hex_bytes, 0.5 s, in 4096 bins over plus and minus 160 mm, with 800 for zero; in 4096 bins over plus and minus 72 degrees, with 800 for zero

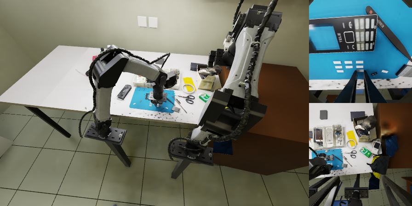R 283 343 452, 10 88 46, 98 1 -22, 93. L 20 635 475, 0 100 1, 99 0 -16, 18. Camera 654, 0 79 61, 100 0 0

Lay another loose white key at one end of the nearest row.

80080080080080080000083391667B78B85F87FCA8
